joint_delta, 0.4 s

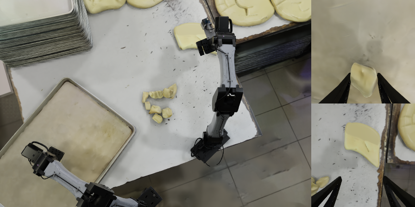R joints -44 111 104 -63 -8 -23, 337 -524 167, 34 -13 -93, -35 -94 0, 95. L joints 17 120 105 -64 -2 -5, 431 362 109, 18 10 -98, 36 -93 -3, 57. Camera 96 46 1459, 15 -15 -98, -68 -73 0

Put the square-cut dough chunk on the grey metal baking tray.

L504527497523512503517
